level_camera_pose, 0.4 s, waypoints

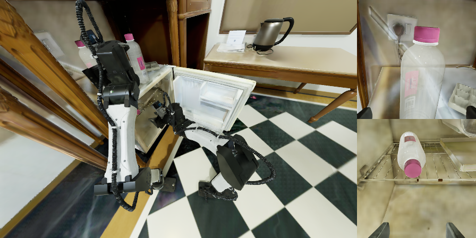R -179 432 411, -89 18 42, 43 2 90, 56. L -310 137 407, -81 -7 58, 58 -10 81, 94. Camera 722, -4 75 66, 100 6 0
R455608353411518542543502590056 L423534352419493558558490581094

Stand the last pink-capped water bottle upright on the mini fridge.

R435607362407517533533502594055 L440538350451503587586512549094
